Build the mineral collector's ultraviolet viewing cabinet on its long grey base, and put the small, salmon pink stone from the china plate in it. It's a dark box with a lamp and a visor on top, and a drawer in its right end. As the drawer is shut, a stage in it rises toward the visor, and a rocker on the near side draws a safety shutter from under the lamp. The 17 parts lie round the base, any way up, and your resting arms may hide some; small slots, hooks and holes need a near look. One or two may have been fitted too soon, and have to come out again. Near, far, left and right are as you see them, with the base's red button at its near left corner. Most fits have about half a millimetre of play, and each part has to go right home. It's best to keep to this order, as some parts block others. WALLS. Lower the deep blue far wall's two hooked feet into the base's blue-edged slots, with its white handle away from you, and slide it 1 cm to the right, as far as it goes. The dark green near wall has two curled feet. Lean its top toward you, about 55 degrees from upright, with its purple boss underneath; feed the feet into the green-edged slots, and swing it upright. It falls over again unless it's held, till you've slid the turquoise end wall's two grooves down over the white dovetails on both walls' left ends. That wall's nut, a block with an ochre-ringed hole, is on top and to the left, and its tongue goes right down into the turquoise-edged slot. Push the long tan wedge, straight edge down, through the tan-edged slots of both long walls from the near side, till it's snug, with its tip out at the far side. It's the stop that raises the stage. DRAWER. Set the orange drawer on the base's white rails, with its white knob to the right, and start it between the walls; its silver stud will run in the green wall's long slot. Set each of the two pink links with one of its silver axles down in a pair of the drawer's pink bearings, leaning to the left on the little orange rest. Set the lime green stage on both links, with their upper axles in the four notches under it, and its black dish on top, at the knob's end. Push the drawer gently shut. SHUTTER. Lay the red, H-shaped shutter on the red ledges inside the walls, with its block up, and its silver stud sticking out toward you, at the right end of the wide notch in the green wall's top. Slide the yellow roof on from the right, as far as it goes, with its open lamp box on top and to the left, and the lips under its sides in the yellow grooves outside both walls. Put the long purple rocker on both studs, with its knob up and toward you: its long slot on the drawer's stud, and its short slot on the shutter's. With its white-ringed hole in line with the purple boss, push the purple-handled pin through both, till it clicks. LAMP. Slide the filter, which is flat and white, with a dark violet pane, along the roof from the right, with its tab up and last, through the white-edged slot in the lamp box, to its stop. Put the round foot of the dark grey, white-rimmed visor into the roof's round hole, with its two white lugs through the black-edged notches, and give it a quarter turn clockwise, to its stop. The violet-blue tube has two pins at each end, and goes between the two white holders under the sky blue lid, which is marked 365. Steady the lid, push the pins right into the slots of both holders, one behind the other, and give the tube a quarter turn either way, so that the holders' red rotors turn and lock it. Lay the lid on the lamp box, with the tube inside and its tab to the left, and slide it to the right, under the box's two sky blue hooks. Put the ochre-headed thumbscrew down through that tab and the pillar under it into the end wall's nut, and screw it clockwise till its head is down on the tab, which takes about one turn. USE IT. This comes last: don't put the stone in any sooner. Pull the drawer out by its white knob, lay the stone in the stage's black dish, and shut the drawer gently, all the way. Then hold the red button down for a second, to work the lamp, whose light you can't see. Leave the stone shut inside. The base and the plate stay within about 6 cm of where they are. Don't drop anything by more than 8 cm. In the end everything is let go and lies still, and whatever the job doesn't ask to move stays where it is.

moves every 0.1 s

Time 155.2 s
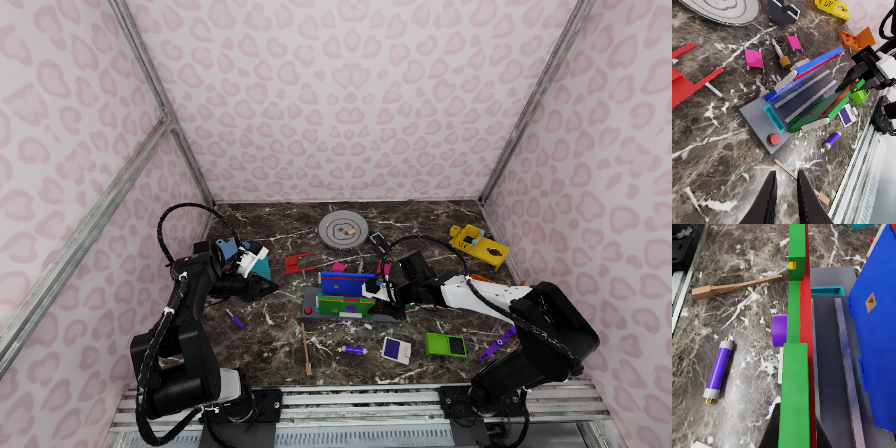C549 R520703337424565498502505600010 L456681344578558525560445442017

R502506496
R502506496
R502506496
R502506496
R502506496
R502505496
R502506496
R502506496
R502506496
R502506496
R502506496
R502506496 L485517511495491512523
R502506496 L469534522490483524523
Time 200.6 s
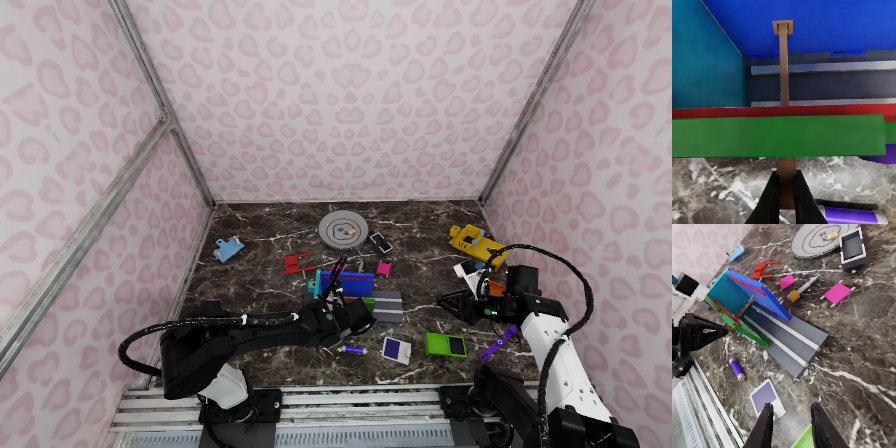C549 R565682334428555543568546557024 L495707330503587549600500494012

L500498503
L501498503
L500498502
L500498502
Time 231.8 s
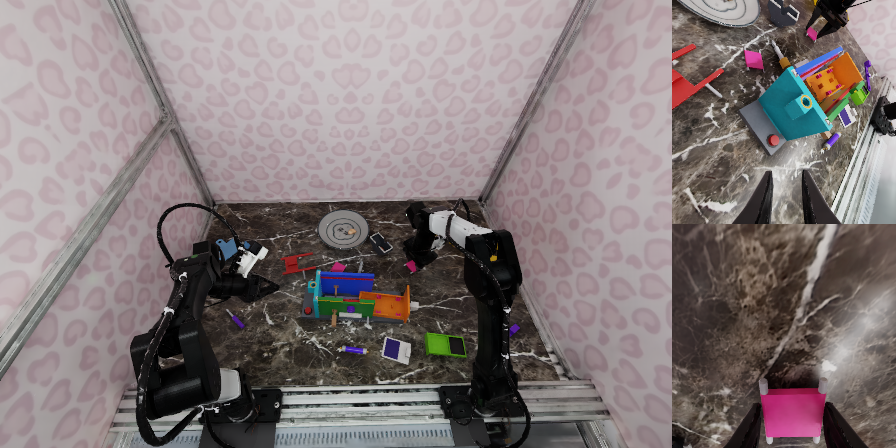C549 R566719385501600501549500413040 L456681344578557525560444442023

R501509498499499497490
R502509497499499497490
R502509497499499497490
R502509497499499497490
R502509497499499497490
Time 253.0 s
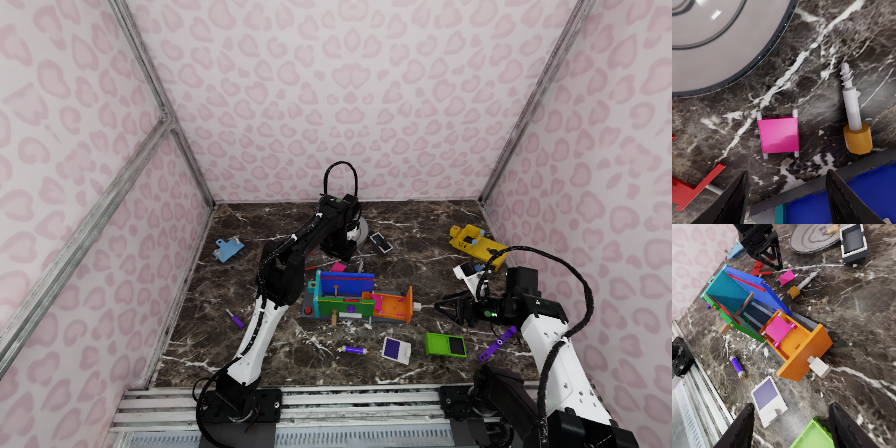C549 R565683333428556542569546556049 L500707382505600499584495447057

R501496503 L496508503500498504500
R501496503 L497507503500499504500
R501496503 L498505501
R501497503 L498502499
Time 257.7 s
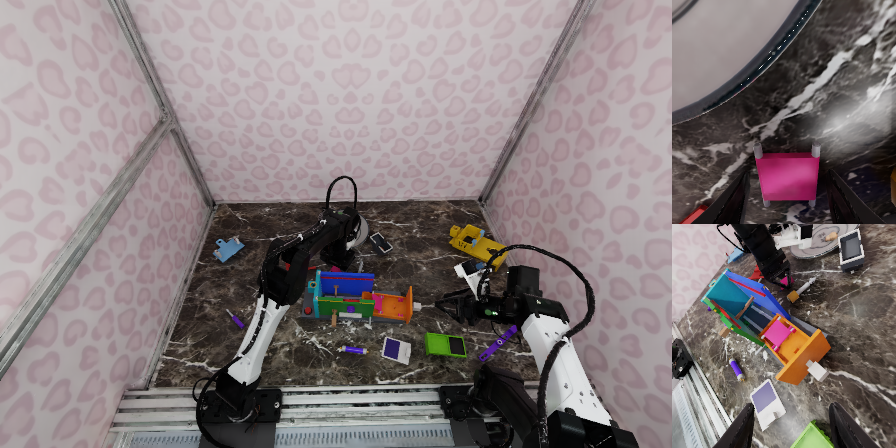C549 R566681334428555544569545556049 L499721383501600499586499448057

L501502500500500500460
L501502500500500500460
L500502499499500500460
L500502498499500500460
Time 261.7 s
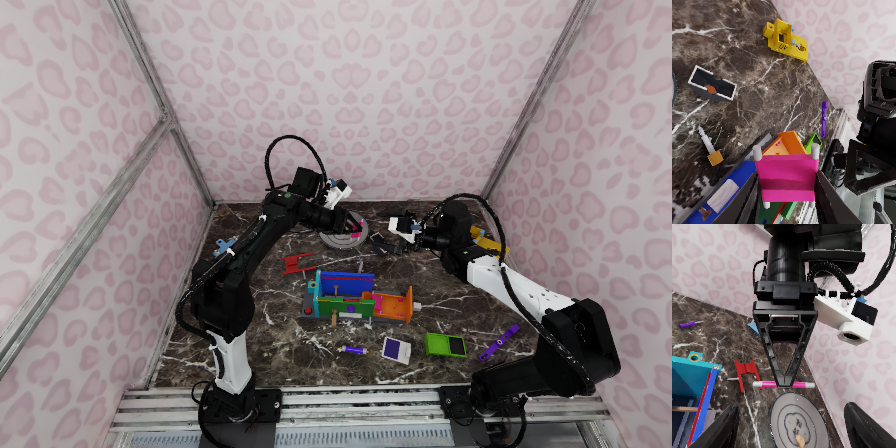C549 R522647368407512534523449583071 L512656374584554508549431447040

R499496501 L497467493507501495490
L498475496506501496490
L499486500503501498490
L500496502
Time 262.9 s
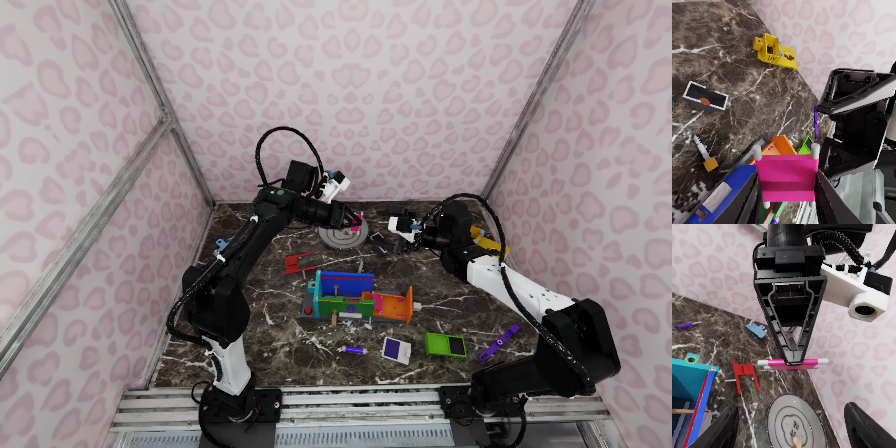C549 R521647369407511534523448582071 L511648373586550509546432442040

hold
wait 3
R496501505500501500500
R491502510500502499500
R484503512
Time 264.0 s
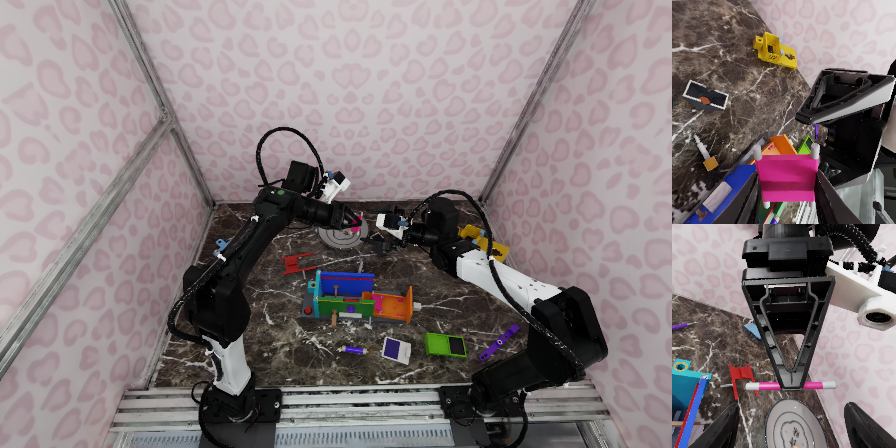C549 R515648372407513534523448582071 L511649373586550509546432443040

R493501505
R493501505
R493501504
R493501504500500501500
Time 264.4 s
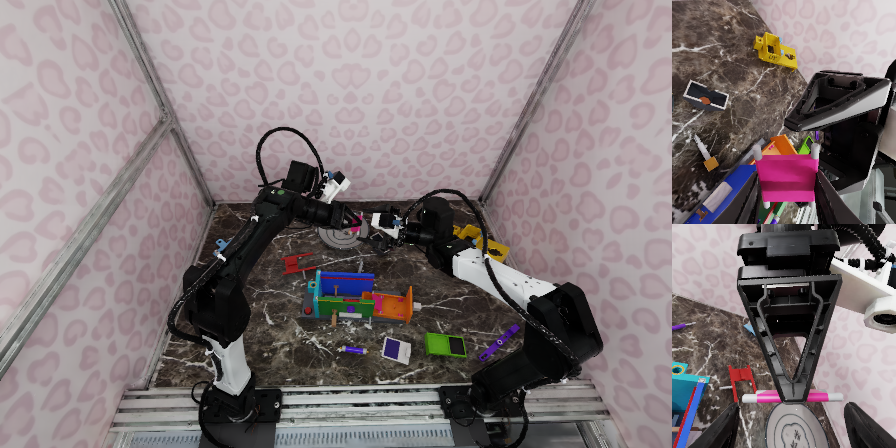C549 R513648372407514534523448583071 L511649373586550509546432443040

R493501504
R493501504501499501500
R495499503
R497498502
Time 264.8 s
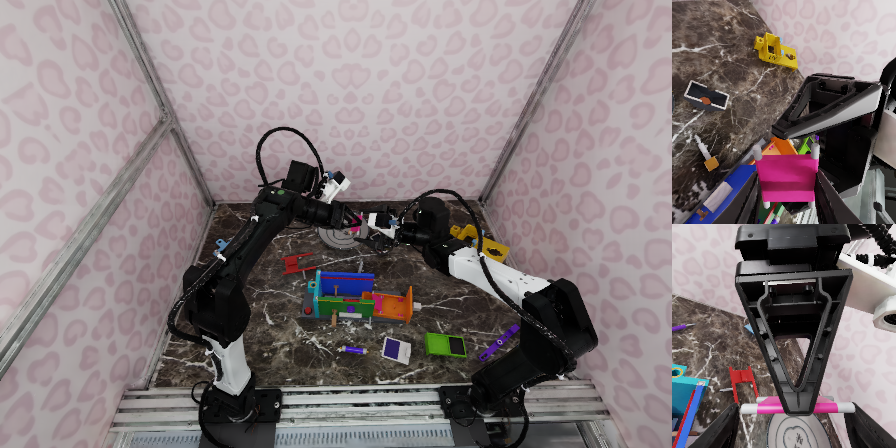C549 R511649373407514534522449583071 L511649373586550510546432443040

R499497502
R499497502
R499498502
hold
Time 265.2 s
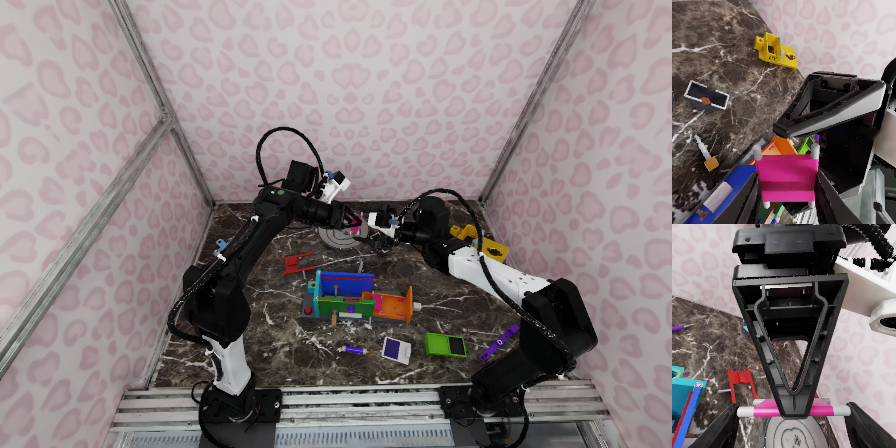C549 R511649373407513534523448582071 L511649373586550510546432443040

hold
hold
hold
hold
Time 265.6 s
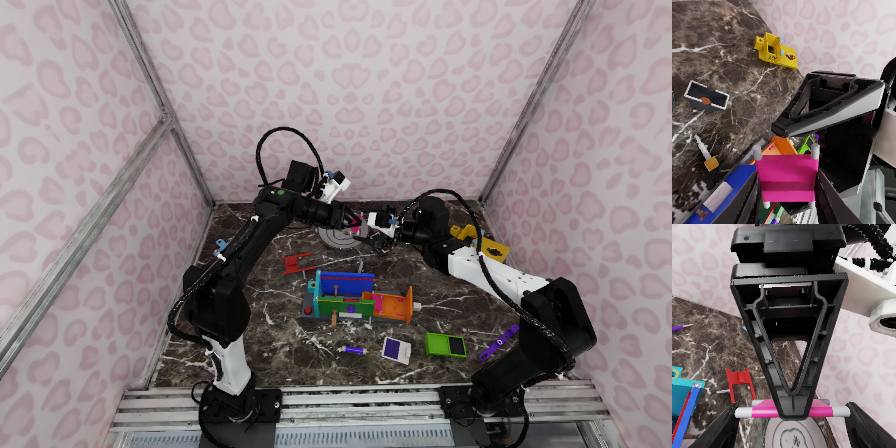C549 R511649374407513534523448582071 L511649373586550510546432443040

R500500499499500500460
R500500500499500500460
R500500500499500500460
R500500500500500500460
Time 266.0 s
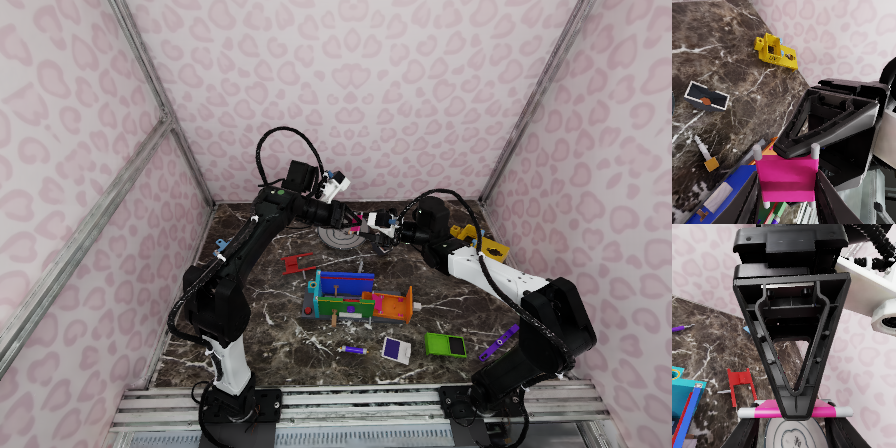C549 R510649373407513533523448582042 L511648373586550510546432443040

R500500500500500500460
R500500500500500500460
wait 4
L499500500500500500519
L499501500500500500519
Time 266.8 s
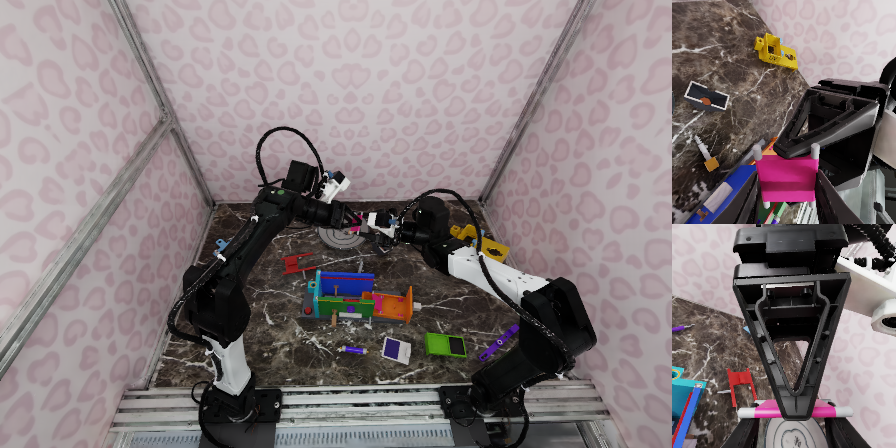C549 R510649373407513533523448583042 L511648373586550510546432443049

L500501500500500500517
hold
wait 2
L492501490497502501500
L485501483495504502500
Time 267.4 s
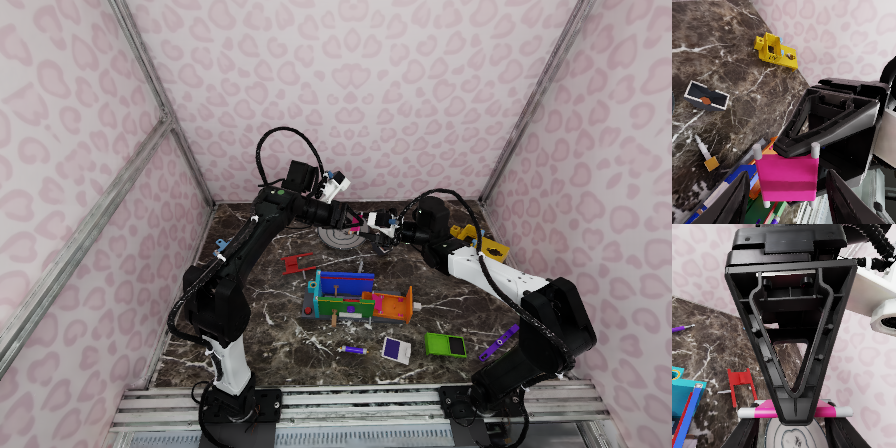C549 R510649373407513533523448583042 L511649373586551509546432443057

L485501482495505502500
L479488489498502500500
L475476496502500498500
L477472500504499497500
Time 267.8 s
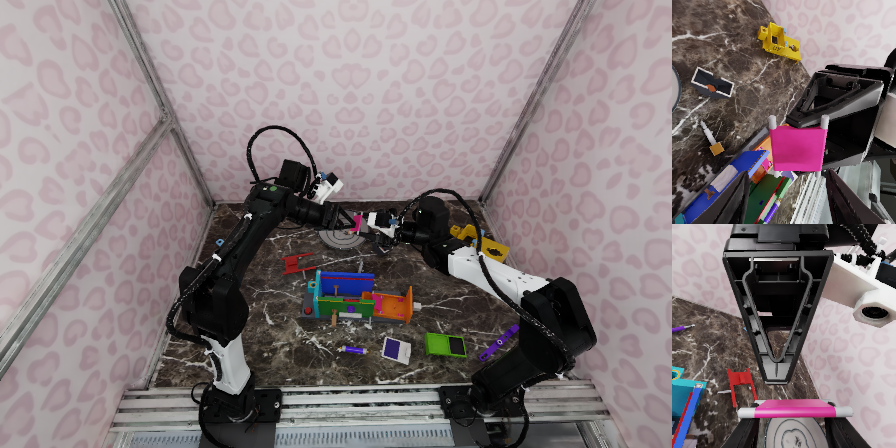C549 R510649373407513533523448583042 L505648372585553508548432445057

L481474500505499497500
L490482495503501498500
L496487492501502498500
L498490492501502498500
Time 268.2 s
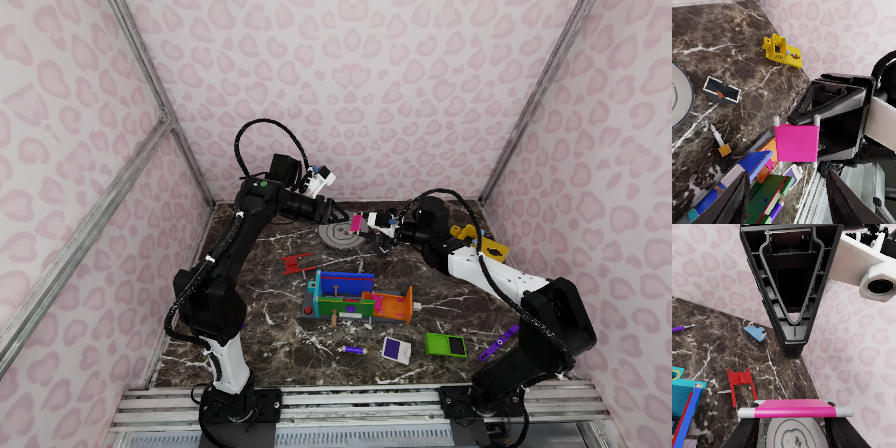C549 R510649373407513533523448583042 L502645374585552511548433443057

L498491493
L498492493
L498492493
L498492494
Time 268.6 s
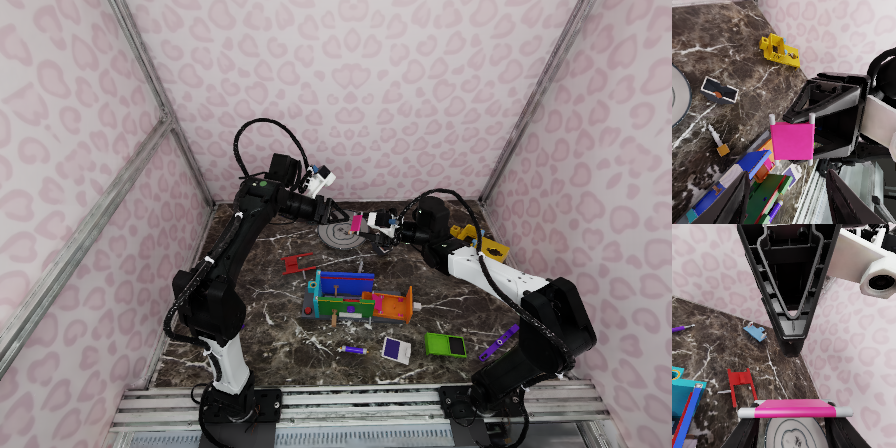C549 R510649373407513533523448583042 L502643373585551510547433443057

L498494496
L499498498
hold
hold
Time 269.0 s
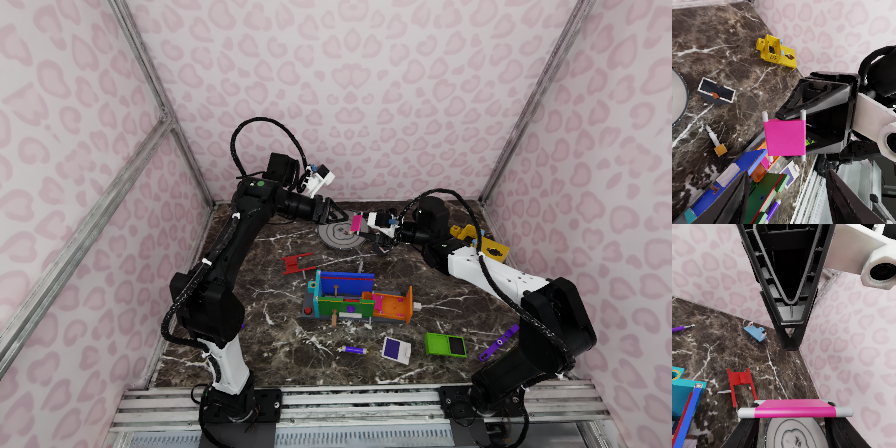C549 R510649373407513533523448583042 L501642372586550510546433442057

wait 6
L492506500504502501500
L485510499509505503500
R507530501482507488490 L465524495510503505500
R513560501464513477490 L450536490510502506500
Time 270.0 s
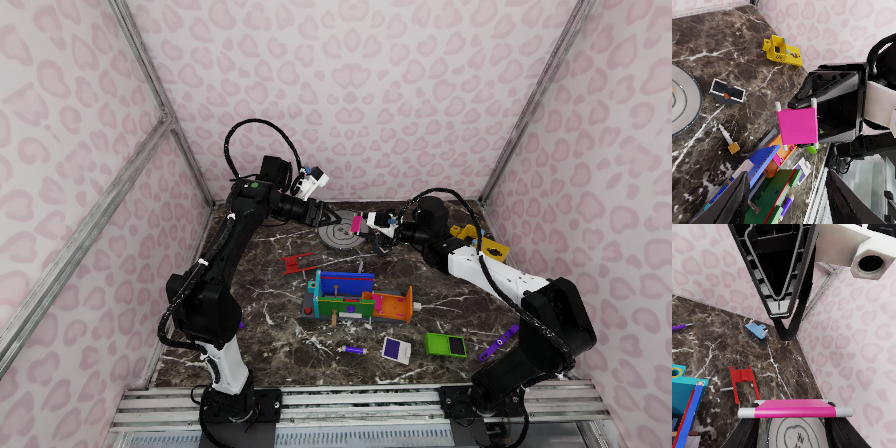C549 R511651374408518535523452585042 L494646372585552512547438437057

R517559497456517467490 L439545481508500506500
R520549491455518462490 L437546477508500506500
R530536475458517457490 L442548468507500505500
R541531460460516453490 L447549462506501504500
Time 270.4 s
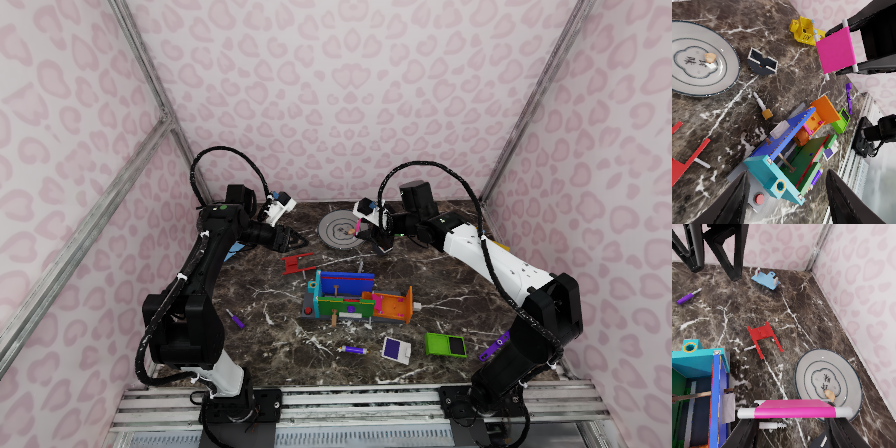C549 R513656375426557536527475593042 L472661364580556520555444437057

R543528457469513455490 L455549456504500503500
R540523461477510459490 L461547454502499502500
R541542462480507461490 L472541457500498500500
R543558463481505462490 L480534461499498499500
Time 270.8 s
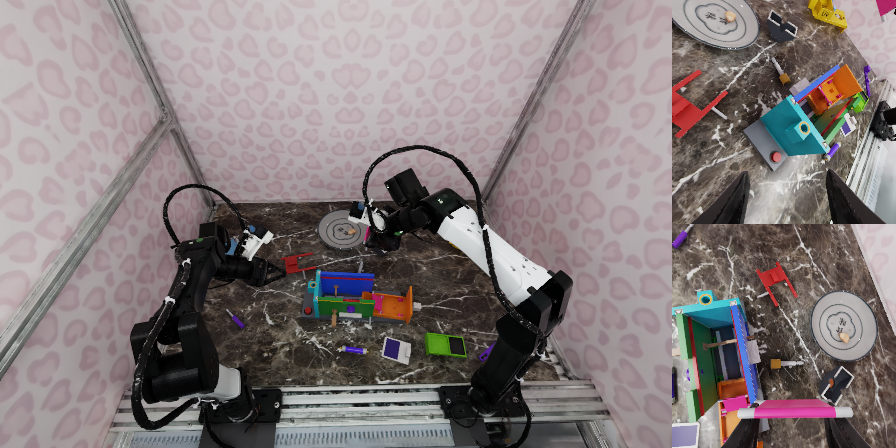C549 R520660367454584529528482594042 L458676351577558525560447440057

R549573458479503460490 L490524472498499498500
R553578455479502459490 L496517479497499497500
R553571452480499461490 L501509487497500497500
R552562452481498464490 L503505491497500497500
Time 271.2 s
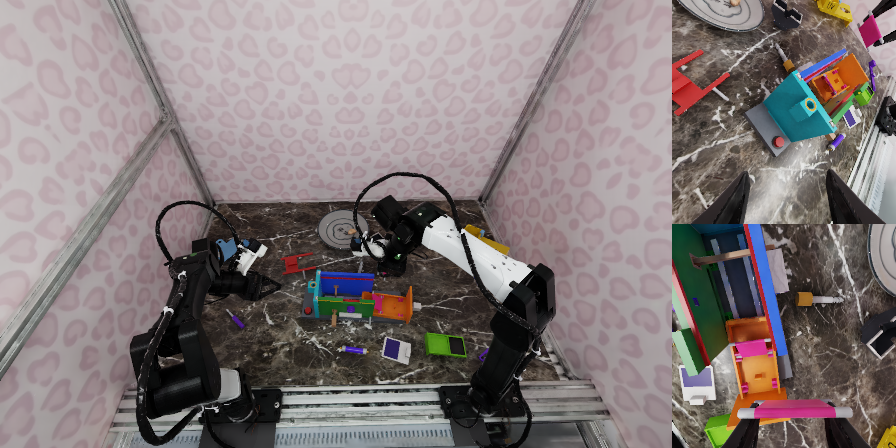C549 R532681356488598514524490597042 L455680346577558527561447441057

R544546458484497471490 L503503494497501497500
R538536463486497476490 L503503494497500497500
R530525470488497482490 L503503494497500497500
R523518475490498487490 L503503494496500497500
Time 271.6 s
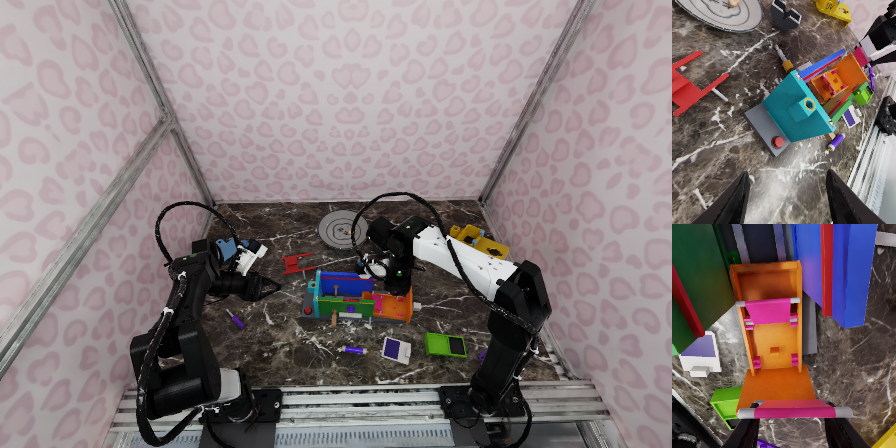C549 R539691348507600505520494598042 L456680345577558527560447441057

R518512480492499491490 L503503495497500498500
R515508483493499493490 L502502496
R513506484493499494490 L501502497
R512505485494499494490 L501501498
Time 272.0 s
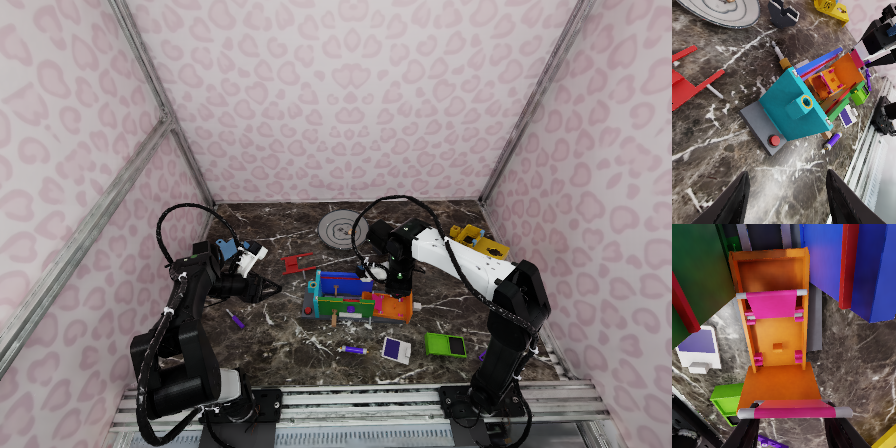C549 R540693347509600503519495598042 L456681344578557526560445442057

R510511488495499495490
R508518492496500497490
R507524494497500498490
R504526498
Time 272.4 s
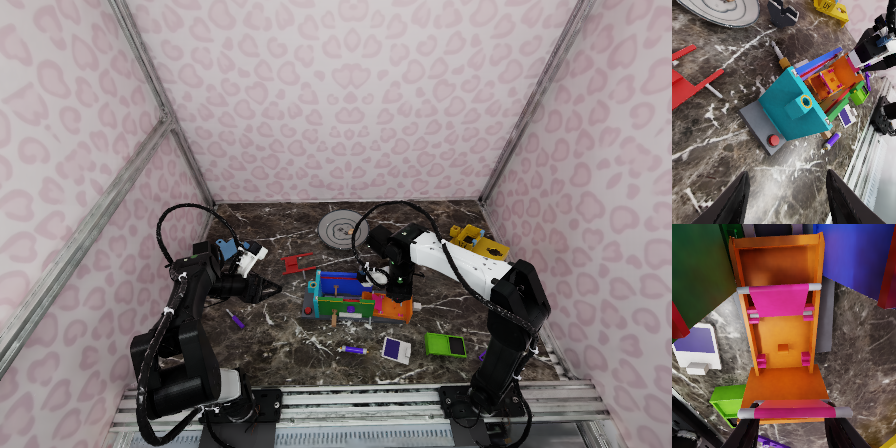C549 R542697346511599502519496598042 L456681344578557525560445442057

R505527498
R505528498498500499490
R507525495497500498490
R508521493496500497490
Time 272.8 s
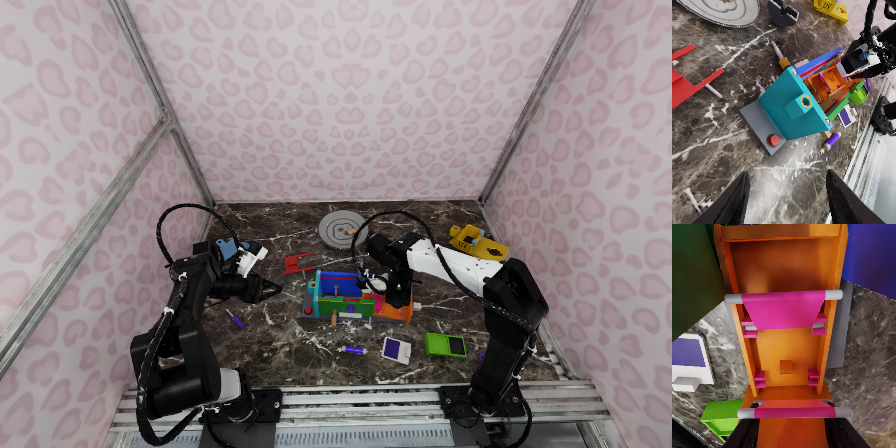C549 R542704345512599501518497598042 L456681344578557525560444442057

R508514494496500497490
R507508495497501498490
R506505495497501498490
R507504495497501498490
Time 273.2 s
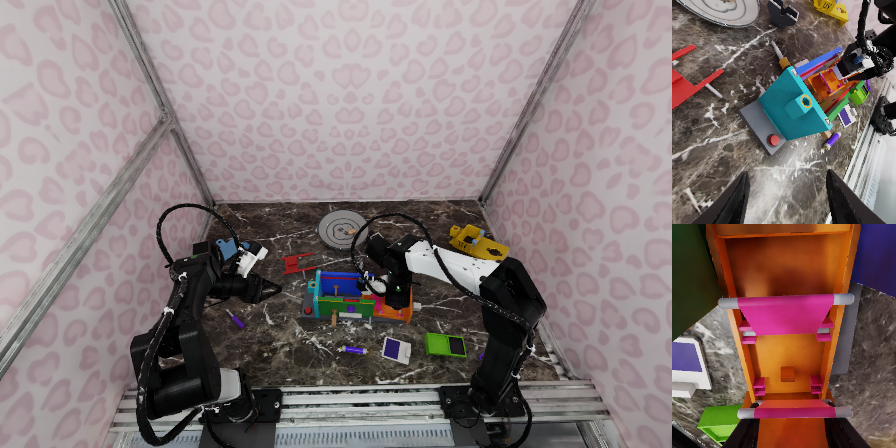C549 R542706345512599500518497598042 L456681344578557525560445442057

R507504494497501498490
R507504494497501498490
R507503495497501498490
R505502496
R504501497
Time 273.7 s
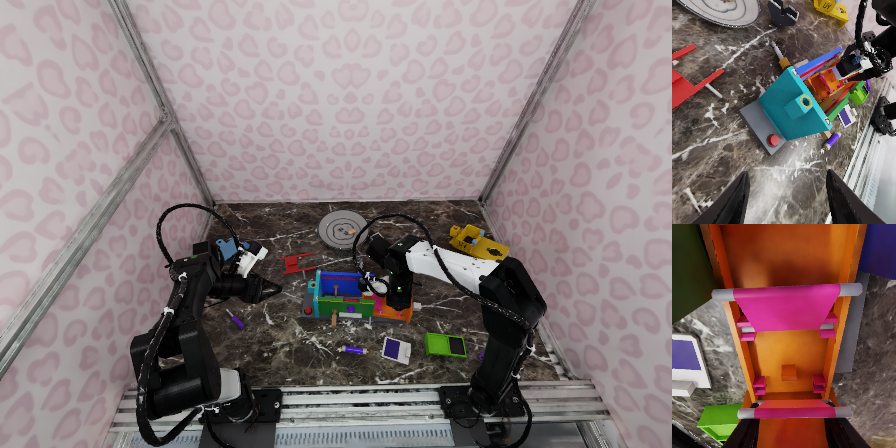C549 R543707344513599499519498598042 L456681344578557525560444442057

R503501496
R502500497
R502500498
hold
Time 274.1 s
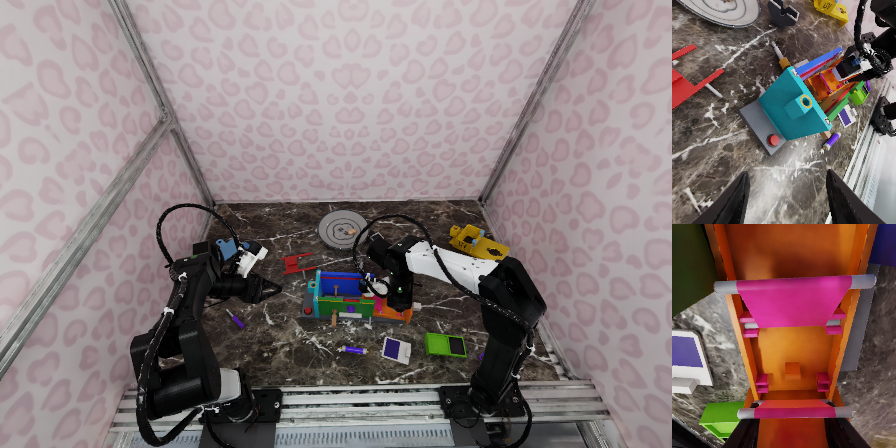C549 R544707344514599498519499598042 L456681344578557525560444442057

hold
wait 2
R497502501501499501490
R495504501502498501490
R495504502502498502490
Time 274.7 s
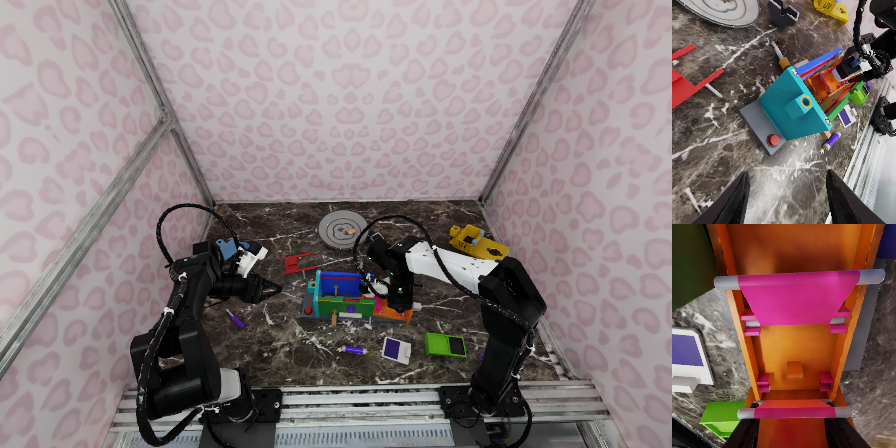C549 R545708343515599497519500598042 L456681344578557525560444442057

R495503503502498502490
R494501504502498502490
R494500504502499502490
R495500504502499502490
R495500504502499502490
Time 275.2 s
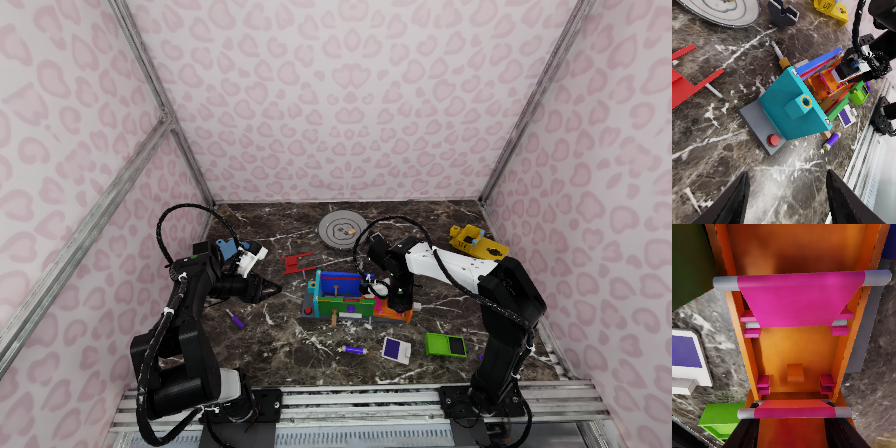C549 R545708343514599498518500598042 L456681344578557525560444442057

R495500504
R496500503
R497500501
R498500500
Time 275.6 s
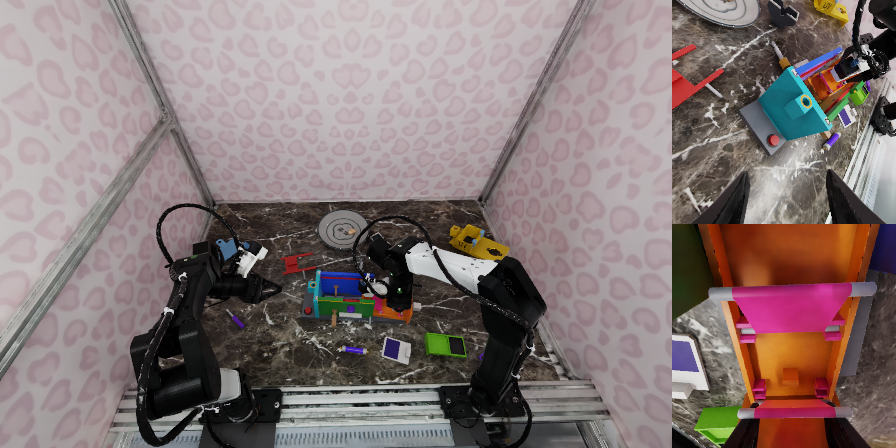C549 R544708344513599499518498598042 L456681344578557525560444442057

hold
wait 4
R499501499
hold
hold
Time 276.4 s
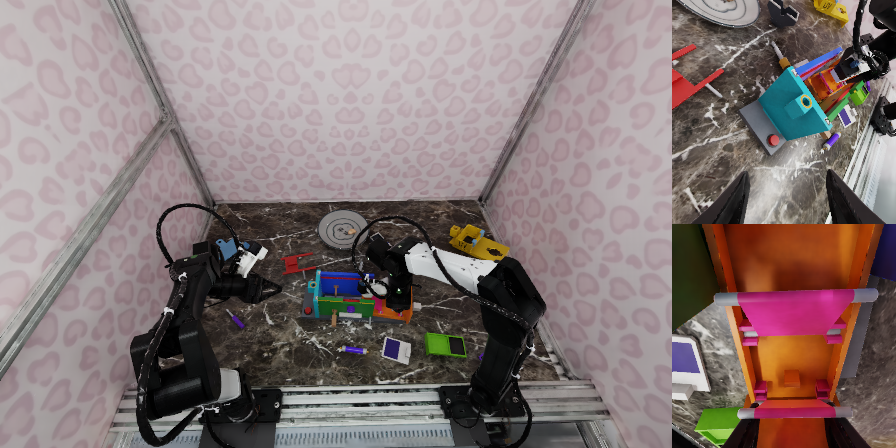C549 R543708344513599500517498599042 L456681344578557525560444442057

R499502501
R499504502501501501490
R499506502
R499508502
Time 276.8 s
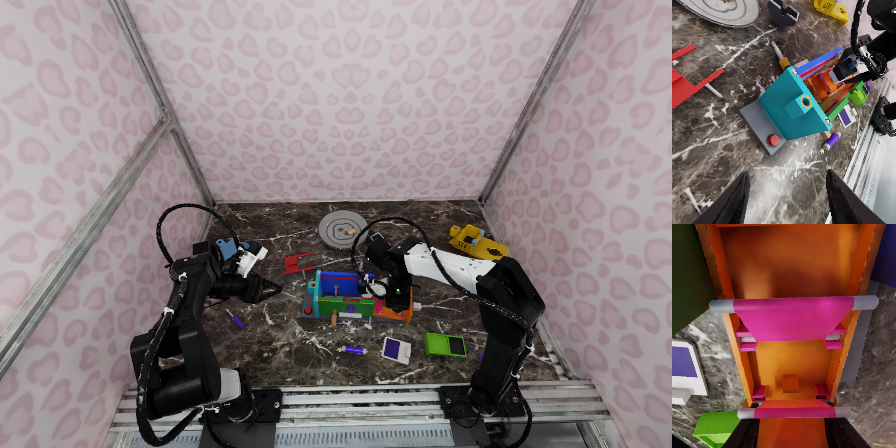C549 R543709344513599500517498599042 L456681344578557525560444442057

R501508500
R502509500499501500490
R502507500
R500504501
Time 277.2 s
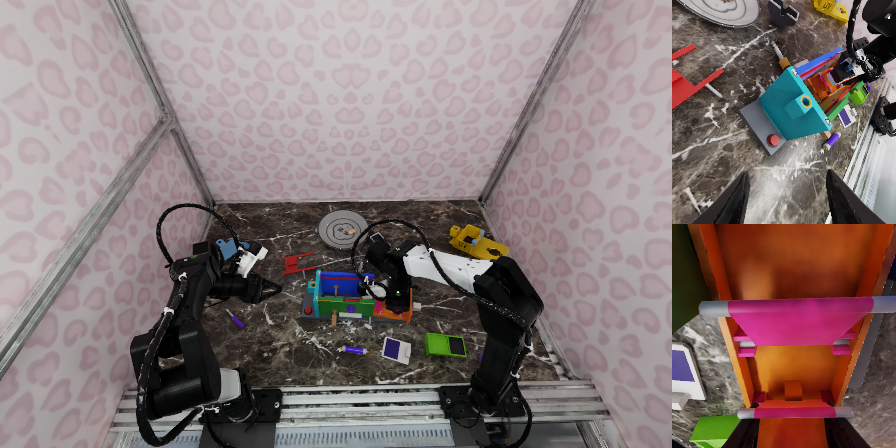C549 R543711344513599499517498599042 L456681344578557525560444442057

R501502501
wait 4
R499501501500499500490
R499501501500497500490
R498501503500496500490
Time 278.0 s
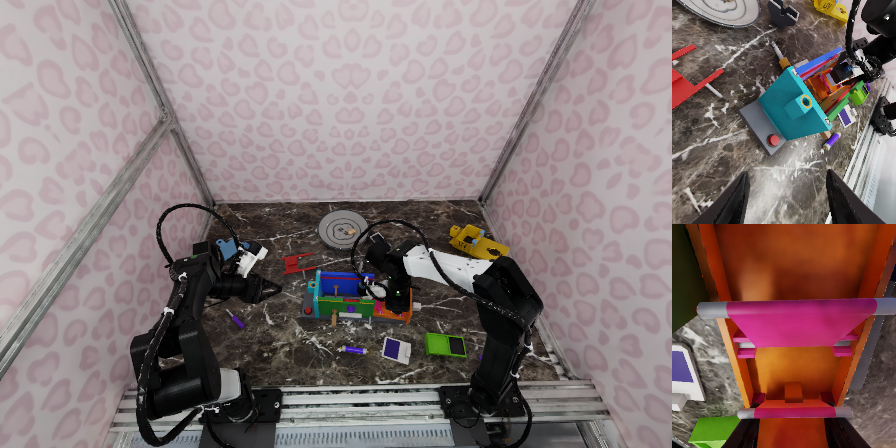C549 R543711344513599499516498599042 L456681344578557525560444442057

R498501504500495500490
R497501505500493500490
R496501507500492500490
R495500507500493500490
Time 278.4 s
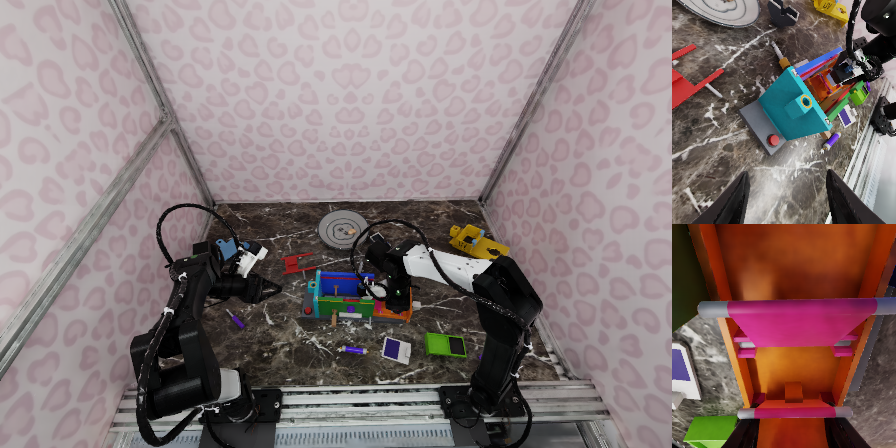C549 R543711345513599500513499599042 L456681344578557525560444442057

R496501507500494500490
R495500507500495500490
R495500507500495500490
R495500506500496501490
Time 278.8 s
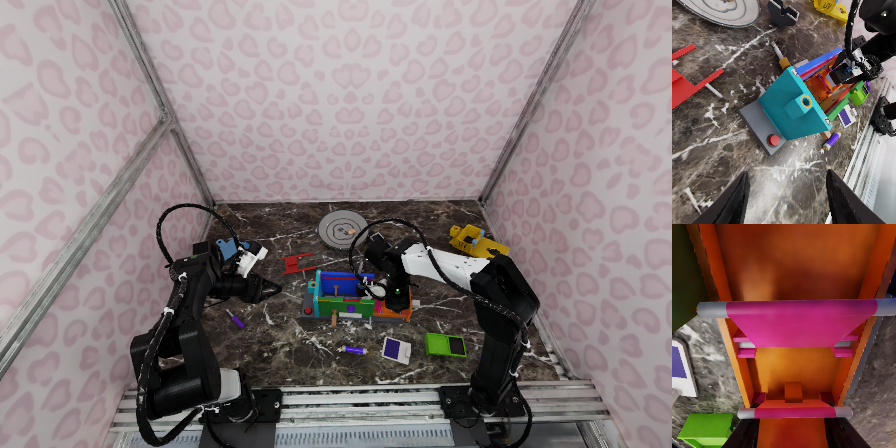C549 R543711345514599499509500600042 L456681344578557525560444442057

R495501506501497501490
R496501505
R495501505
R495501505
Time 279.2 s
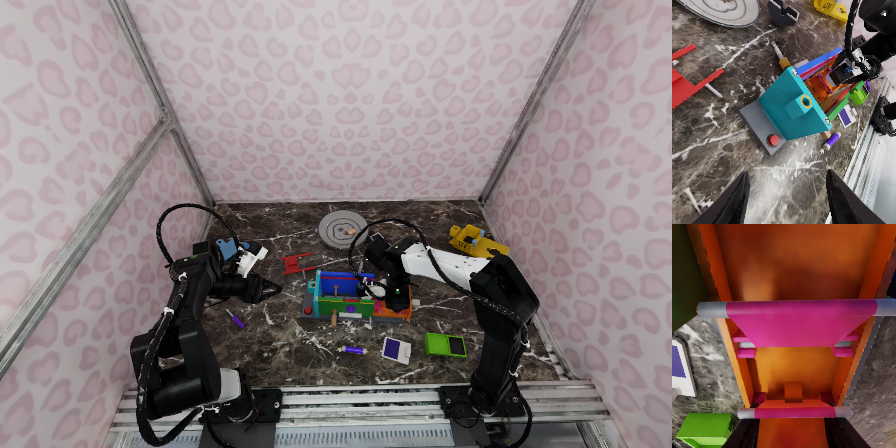C549 R543711345514599499508500600042 L456681344578557525560444442057

R496501505
R496501504
R497500503
R498500502
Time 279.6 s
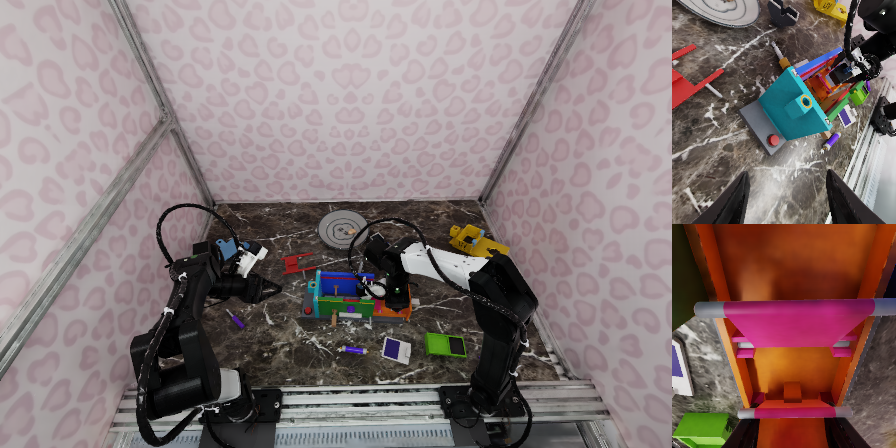C549 R542711346514599499507500600042 L456681344578557525560444442057

R498500502
R498500502
R498500502
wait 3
R499500501500501500514
R499500501500501500508
R500500500500501500507
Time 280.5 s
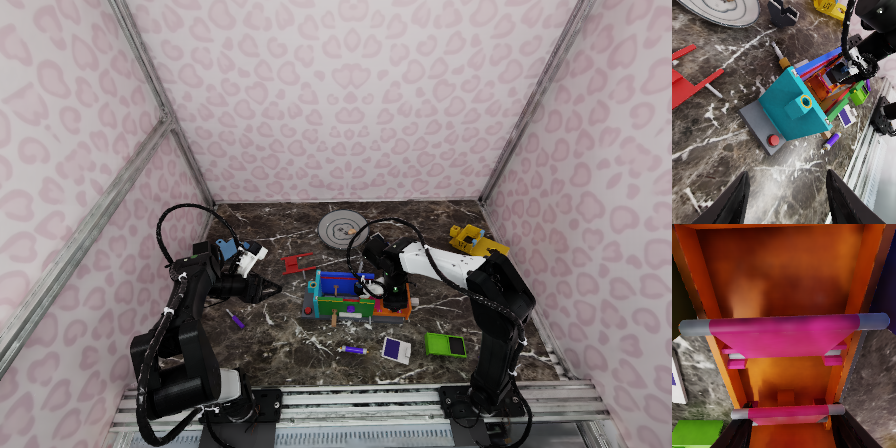C549 R541712348512599501507498600051 L456681344578557525560444442057

R503498497
R504498495
R504498495
R505498495
R504498495
R504498496
R504498496
R504498496
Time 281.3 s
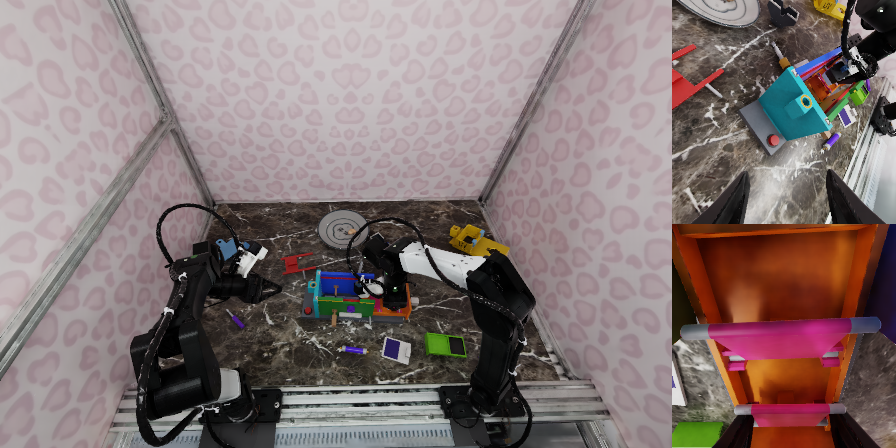C549 R541712348512599501507498600050 L456681344578557525560444442057

R504498496
R504498496
R503498497
R501498499
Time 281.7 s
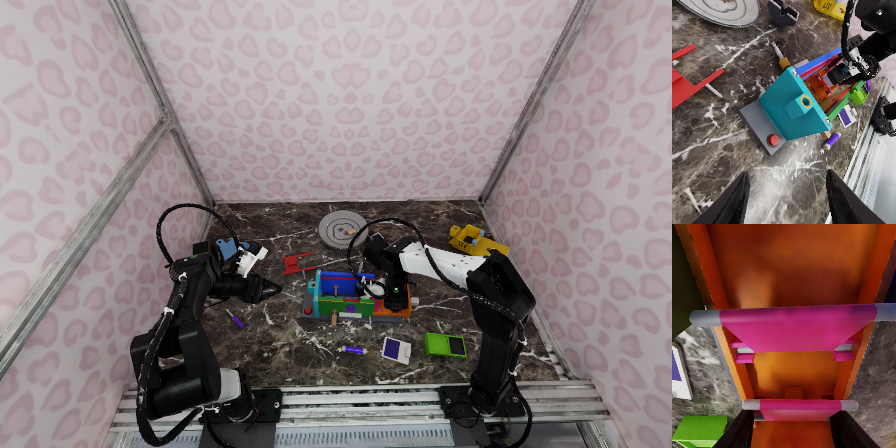C549 R542712346514599499507500600050 L456681344578557525560444442057

hold
R499499502
R499499502
R499499502
R499499502
R499499502
R499499502
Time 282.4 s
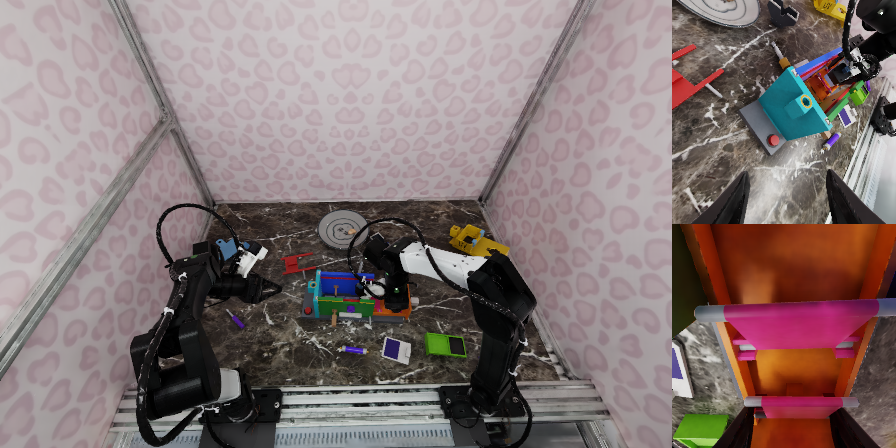C549 R542712346514599499507500600050 L456681344578557525560444442057

R499500502
R499501502
hold
hold
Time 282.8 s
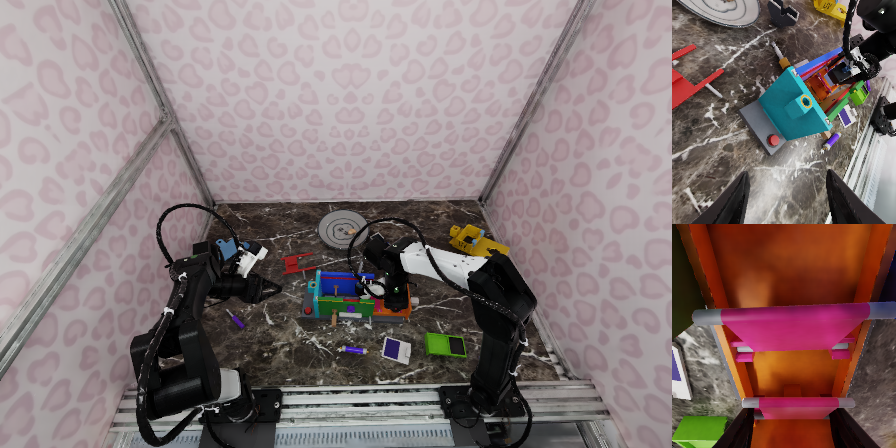C549 R542712347513599500507499600050 L456681344578557525560444442057

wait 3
R503496497499500499500
R505491495498500498500
R507487497499500497500
R508483500500500495500
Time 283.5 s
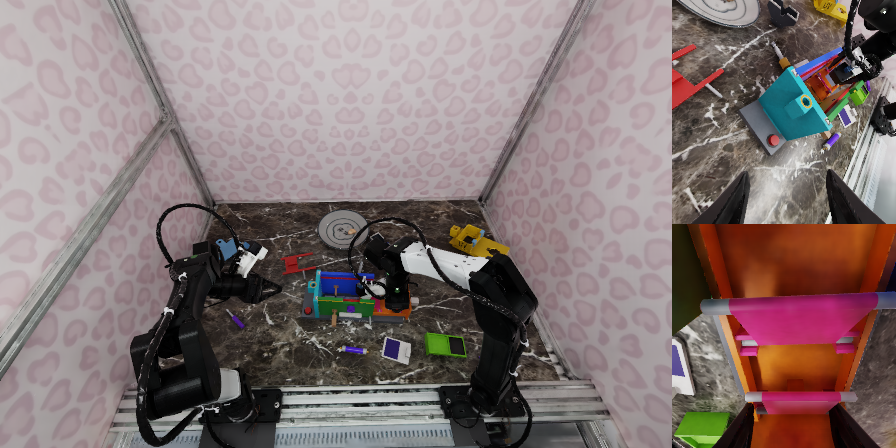C549 R543711346514599499507500600050 L456681344578557525560444442057

R507486502501499494500
R505491502501499493500
R504496500500499494470
R503498499499499494470
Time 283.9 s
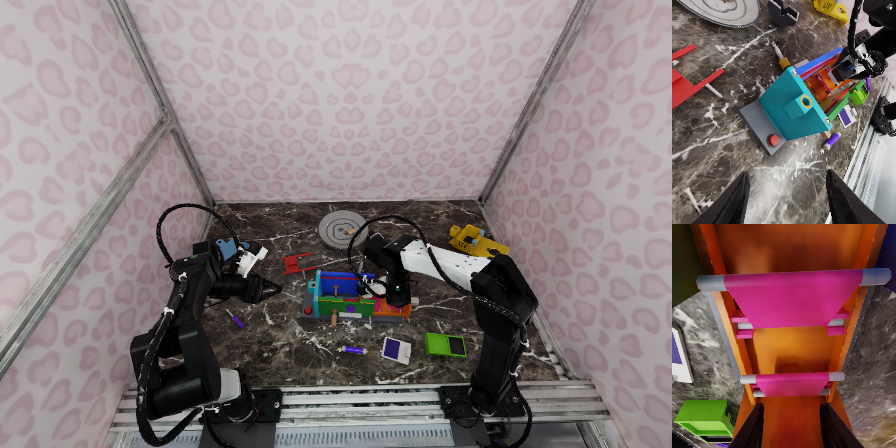C549 R544708347518598501506498600029 L456681344578557525560444442057

R501499499498500496464
R501500499498500497479
R501501499498500497493
R501502499498500497500
